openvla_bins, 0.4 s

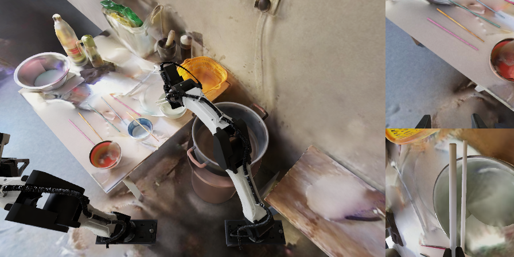R -85 -141 945, -20 -9 98, 34 93 16, 4. L -523 100 659, 4 -23 97, 100 9 -2, 34. Camera 877, 2 -52 -86

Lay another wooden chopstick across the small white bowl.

128 132 136 127 129 127 0 128 128 128 128 128 128 93
